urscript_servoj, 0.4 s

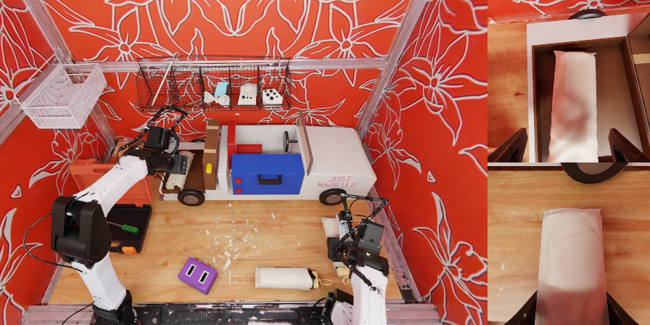R joints -25 44 23 -37 -15 -21, 207 -353 68, 58 1 -82, 1 -100 0, 58. L joints -13 105 88 -38 -5 -5, 472 210 160, 58 -5 -81, -11 -99 -2, 79. Camera -127 -54 874, 65 1 -76, 0 -100 -1
servoj([-0.4366, 0.7690, 0.4069, -0.6431, -0.2626, -0.3679]) # right
rq_move(94) # right
servoj([-0.2347, 1.8379, 1.5406, -0.6574, -0.0926, -0.0852]) # left
rq_move(36) # left

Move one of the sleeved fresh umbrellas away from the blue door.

servoj([-0.5314, 0.7392, 0.3740, -0.4997, -0.0843, -0.1158]) # right
rq_move(205) # right
servoj([-0.2377, 1.8202, 1.5339, -0.6474, -0.0742, -0.0812]) # left
